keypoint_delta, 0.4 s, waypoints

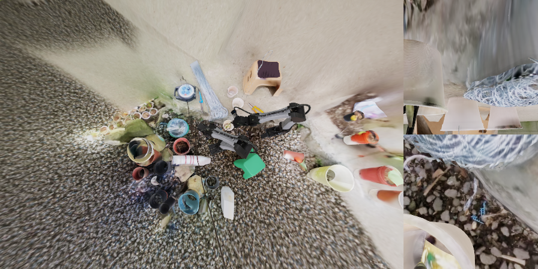R 273 1014 350, -42 86 30, 78 18 59, 6. L 127 969 299, 41 73 55, -79 -3 62, 22. Camera 1327, 0 97 23, 100 0 0

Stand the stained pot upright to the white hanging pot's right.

R623454527522503523518501507 L500488494509497501512497492
